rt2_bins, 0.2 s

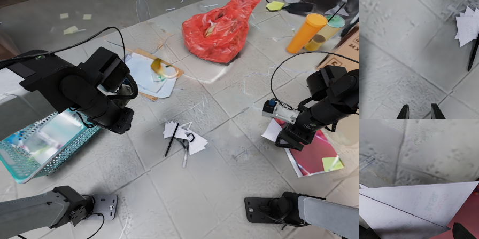R 222 -337 96, -5 4 -100, 77 -64 -6, 78. L 229 177 146, 9 -7 -99, -32 -95 4, 25. Camera 58 7 558, 43 0 -90, 2 -100 0

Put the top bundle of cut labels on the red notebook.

0 123 105 128 126 127 125 49 127 105 122 127 126 125 184
